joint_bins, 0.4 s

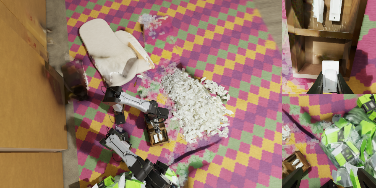R joints -52 76 98 -84 -7 -11, 184 -335 313, 38 -29 -88, -62 -78 -1, 92. L joints -25 85 58 -59 9 57, 227 0 92, 1 -17 -98, -99 -13 1, 22. Camera 107 -188 1292, 6 32 -95, 98 -20 0

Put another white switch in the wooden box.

128 128 128 128 128 128 255 126 138 113 153 128 129 0
